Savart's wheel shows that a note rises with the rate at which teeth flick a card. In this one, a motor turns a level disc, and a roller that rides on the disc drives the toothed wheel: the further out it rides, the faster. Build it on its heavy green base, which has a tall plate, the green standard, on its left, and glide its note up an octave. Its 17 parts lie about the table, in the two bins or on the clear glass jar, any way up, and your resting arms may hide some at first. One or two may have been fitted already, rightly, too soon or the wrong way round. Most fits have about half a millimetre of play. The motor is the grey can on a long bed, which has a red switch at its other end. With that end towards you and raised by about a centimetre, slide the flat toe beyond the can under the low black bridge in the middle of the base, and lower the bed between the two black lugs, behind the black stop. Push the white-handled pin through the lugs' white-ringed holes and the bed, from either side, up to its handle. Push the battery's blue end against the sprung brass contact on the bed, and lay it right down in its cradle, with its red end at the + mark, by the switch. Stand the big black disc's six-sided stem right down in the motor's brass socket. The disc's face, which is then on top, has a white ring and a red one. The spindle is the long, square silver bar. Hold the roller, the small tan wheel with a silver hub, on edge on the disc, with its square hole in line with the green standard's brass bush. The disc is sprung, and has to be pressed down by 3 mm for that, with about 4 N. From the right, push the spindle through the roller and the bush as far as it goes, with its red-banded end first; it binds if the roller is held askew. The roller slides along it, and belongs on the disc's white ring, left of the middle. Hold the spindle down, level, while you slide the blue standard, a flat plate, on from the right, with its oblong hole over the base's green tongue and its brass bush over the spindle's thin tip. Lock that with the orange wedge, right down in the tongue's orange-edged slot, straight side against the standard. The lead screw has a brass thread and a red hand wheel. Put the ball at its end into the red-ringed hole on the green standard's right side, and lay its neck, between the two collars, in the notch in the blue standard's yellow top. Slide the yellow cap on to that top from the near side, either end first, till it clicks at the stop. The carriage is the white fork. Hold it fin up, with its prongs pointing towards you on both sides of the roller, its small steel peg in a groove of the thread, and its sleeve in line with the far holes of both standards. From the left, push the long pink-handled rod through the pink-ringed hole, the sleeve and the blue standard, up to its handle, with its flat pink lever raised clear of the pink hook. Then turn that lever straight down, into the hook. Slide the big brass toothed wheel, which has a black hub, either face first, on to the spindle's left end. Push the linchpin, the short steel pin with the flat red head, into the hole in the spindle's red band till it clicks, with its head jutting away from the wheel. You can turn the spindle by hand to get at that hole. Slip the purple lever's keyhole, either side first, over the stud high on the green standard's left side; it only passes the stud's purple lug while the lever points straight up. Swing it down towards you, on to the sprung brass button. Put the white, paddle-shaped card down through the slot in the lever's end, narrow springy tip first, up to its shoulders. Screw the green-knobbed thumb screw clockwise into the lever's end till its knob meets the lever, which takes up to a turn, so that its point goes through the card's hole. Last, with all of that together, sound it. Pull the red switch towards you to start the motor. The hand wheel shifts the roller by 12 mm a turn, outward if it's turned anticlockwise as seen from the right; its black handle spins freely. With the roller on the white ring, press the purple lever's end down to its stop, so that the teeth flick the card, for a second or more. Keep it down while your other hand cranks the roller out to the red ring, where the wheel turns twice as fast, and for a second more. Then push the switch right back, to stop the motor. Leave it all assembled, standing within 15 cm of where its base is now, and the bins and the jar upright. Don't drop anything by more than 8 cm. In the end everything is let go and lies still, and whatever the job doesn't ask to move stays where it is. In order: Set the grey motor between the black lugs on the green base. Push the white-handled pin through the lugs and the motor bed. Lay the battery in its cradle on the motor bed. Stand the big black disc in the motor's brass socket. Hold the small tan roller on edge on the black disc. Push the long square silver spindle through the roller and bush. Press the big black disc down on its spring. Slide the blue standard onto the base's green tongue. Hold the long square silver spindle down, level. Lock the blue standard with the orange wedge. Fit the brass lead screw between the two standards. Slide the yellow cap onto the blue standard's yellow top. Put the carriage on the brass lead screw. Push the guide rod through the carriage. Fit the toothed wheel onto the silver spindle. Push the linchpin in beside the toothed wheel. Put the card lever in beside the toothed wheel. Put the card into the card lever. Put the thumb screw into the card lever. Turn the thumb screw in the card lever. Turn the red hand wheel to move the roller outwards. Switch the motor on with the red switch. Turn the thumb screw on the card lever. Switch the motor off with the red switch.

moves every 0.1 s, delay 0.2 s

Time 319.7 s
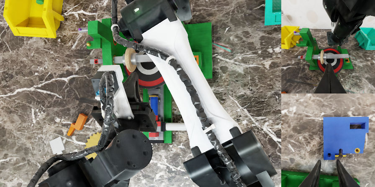C571 R459665312499591541600497509039 L447641270501549587600500498000

L496504496
L496504498
L496504498
L496504498
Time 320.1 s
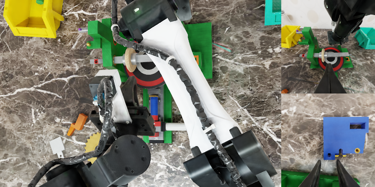C571 R459665312499591541600497509039 L447640268501549587600500499000

L496504498
L497503499
L499502499
hold
hold
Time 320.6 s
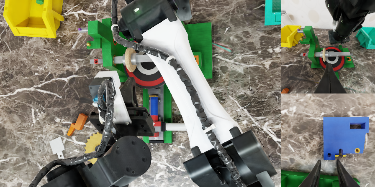C571 R459665312499591541600497509039 L446641268500548588600501500000

hold
L500502500
L500502500
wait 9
R500500501
R500501501
hold
hold
hold
hold
hold
hold
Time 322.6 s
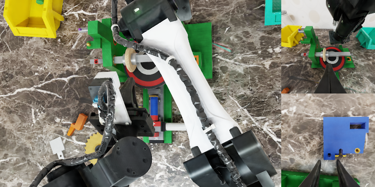C571 R459665312499591541600497509039 L446641268499548588600501500000

hold
hold
hold
hold
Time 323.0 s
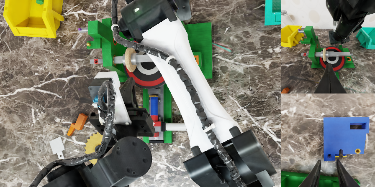C571 R459665313498591542600497509039 L446641268499548588600501500000

hold
R501502500
R501503501
R501504501
R501505502
R501505502500500499500
R500505503
R500504502
R501502500
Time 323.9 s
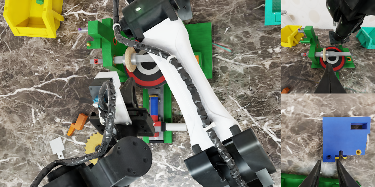C571 R459667313499591542600497509039 L446641268499548588600501500000

R502501499
R502500499
hold
hold
